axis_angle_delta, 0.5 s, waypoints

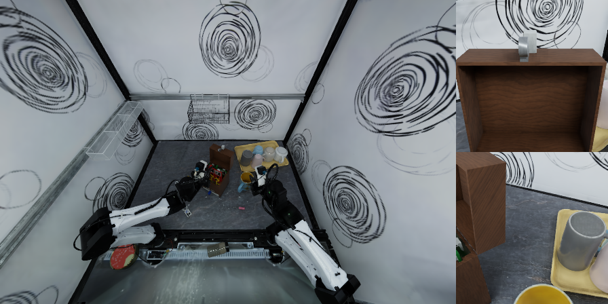R 241 -197 261, 88 35 -31, 37 -93 0, 30. L 290 33 264, 87 -48 -9, -48 -88 -2, 9. Camera -121 -57 892, 64 -1 -77, -1 -100 1

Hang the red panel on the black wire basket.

right position: 0.0 0.0 0.0; gripper: 3.0
left position: 1.2 2.5 10.8; rotation: -0.30 -0.40 0.86 5.5; gripper: 0.4
